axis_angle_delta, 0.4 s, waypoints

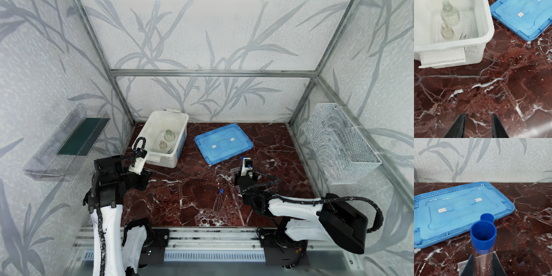R 285 -145 147, 96 -2 -26, -1 -100 1, 14. L 196 283 252, 67 -24 -70, -34 -94 -1, 26. Camera -144 33 884, 64 0 -77, 0 -100 0

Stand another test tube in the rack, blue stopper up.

right position: -0.1 -0.1 -2.1; rotation: 0.51 -0.76 0.40 0.3; gripper: 1.1
left position: 0.0 0.0 0.0
